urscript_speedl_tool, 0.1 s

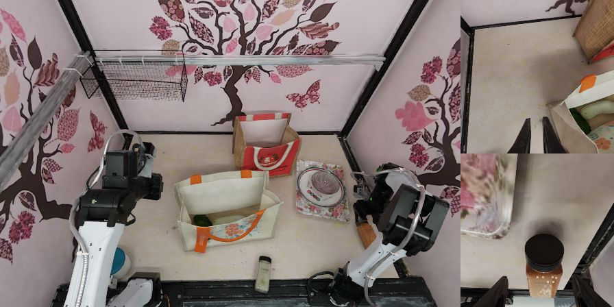R 531 832 362, 2 97 -24, 100 0 7, 68. L -218 591 383, 10 71 70, 99 0 -14, 11. Camera 896, 1 77 64, 100 -2 0

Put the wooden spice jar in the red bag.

speedl(in_tool([0.008, -0.002, 0.085, -0.01, 0.03, -0.04]), a=5) # right
rq_move(76) # right
speedl(in_tool([-0.058, -0.029, 0.012, 0.13, -0.28, 0.11]), a=5) # left
rq_move(190) # left
